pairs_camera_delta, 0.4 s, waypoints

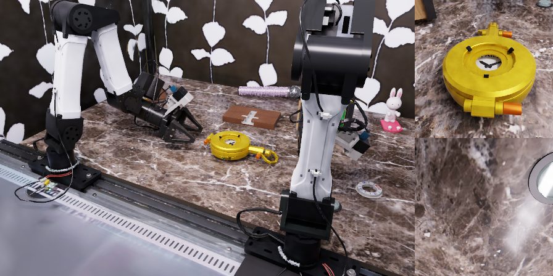R 230 61 841, -3 85 53, -21 51 -83, 46. L -36 -13 1034, 90 42 -9, -30 47 -83, 62. Camera 527, -1 -88 -48

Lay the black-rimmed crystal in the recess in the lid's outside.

R: position x=+31 y=+30 z=-42 rotation rx=-2.6 ry=+11.6 rz=+4.6 grip=-1 | L: grip=+1
